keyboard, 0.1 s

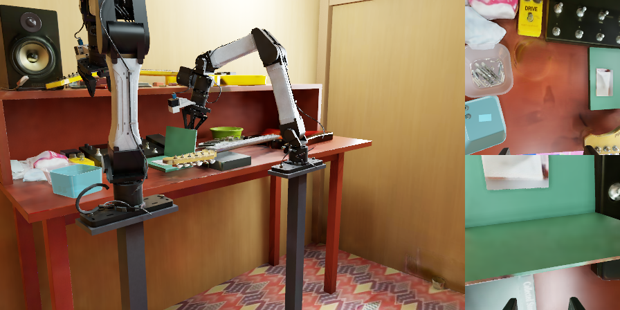R -155 189 1383, -28 96 -6, -60 -13 79, 39. L -374 39 1088, -20 87 46, 70 -20 69, 55. Camera 312, 0 21 98, 100 0 0

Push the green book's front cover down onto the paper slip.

R> a8 s7 x9 L> x1
